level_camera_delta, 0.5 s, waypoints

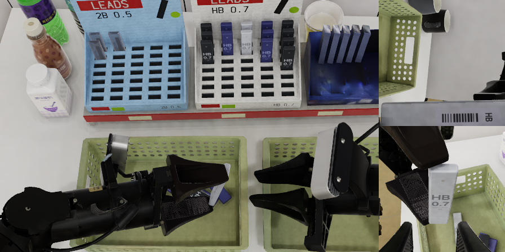R 32 594 212, -91 36 18, 23 10 97, 25. L -37 613 217, 93 28 23, 26 -96 9, 87. Camera 879, -9 89 45, 99 10 0

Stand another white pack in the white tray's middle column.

R499500502500500500499 L501486498502501495490
